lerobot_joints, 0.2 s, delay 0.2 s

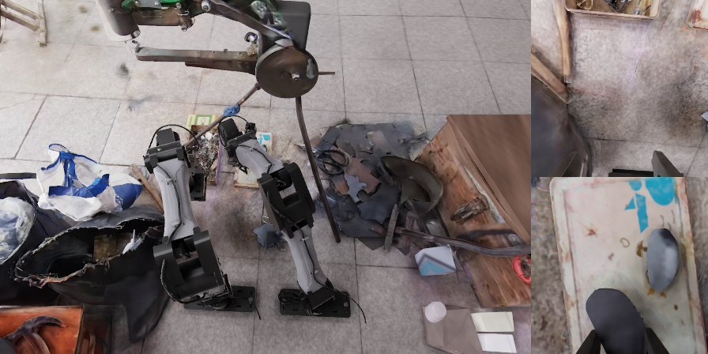R joints 31 128 98 -41 18 36, 452 87 38, 42 -10 -90, -15 -99 4, 35. L joints 21 85 75 -76 2 16, 248 231 160, 7 0 -100, 9 -100 1, 58. Camera -96 10 965, 46 1 -89, 5 -100 1
{"right_j1.pos": 31.3, "right_j2.pos": 127.8, "right_j3.pos": 98.1, "right_j4.pos": -40.7, "right_j5.pos": 18.0, "right_j6.pos": 36.3, "right_grip.pos": 38, "left_j1.pos": 21.3, "left_j2.pos": 84.5, "left_j3.pos": 75.0, "left_j4.pos": -75.7, "left_j5.pos": 2.3, "left_j6.pos": 16.1, "left_grip.pos": 64}

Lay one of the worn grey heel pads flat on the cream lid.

{"right_j1.pos": 31.4, "right_j2.pos": 129.5, "right_j3.pos": 97.8, "right_j4.pos": -37.7, "right_j5.pos": 19.3, "right_j6.pos": 36.5, "right_grip.pos": 54, "left_j1.pos": 21.3, "left_j2.pos": 84.5, "left_j3.pos": 75.0, "left_j4.pos": -75.7, "left_j5.pos": 2.3, "left_j6.pos": 16.1, "left_grip.pos": 64}
